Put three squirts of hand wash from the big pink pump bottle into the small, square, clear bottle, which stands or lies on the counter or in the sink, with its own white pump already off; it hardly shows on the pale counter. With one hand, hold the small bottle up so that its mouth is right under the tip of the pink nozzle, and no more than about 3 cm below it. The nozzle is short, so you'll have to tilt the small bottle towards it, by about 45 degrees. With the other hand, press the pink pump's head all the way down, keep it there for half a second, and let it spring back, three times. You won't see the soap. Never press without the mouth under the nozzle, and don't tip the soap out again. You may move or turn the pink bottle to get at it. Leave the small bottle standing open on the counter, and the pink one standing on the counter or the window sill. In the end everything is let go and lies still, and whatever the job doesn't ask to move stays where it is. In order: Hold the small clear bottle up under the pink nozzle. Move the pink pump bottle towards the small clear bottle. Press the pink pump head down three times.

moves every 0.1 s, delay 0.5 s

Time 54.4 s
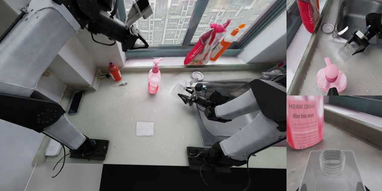C563 R556629324430523568569499572062 L500556332582555514519497402000

R513473483
R509481482497498500500
R503493486496498501500
R500500491496498501500
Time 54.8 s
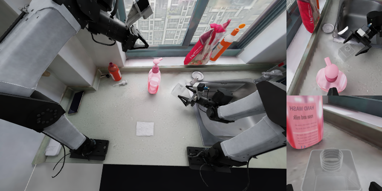C563 R558626322430523568570499572093 L500556332582555514519497402000

R498503495497498501500
R499501497
hold
R500498500
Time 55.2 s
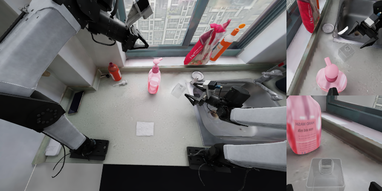C563 R564616319431521570570496571093 L500556332582555514519497402000

R500497501
R500497501
R500496501
R500496501
